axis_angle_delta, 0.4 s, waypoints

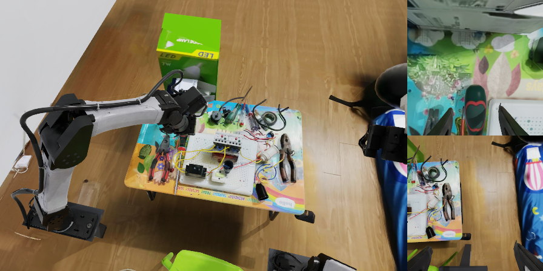R 274 -413 322, 49 0 -87, 1 -100 1, 92. L 377 87 42, 34 -1 -94, 11 -99 5, 52. Camera -46 -77 814, 47 10 -88, 21 -98 0

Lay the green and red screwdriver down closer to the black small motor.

right position: 0.0 0.0 0.0
left position: 0.7 0.1 -2.1; rotation: -0.22 0.27 0.94 0.7; gripper: 5.1
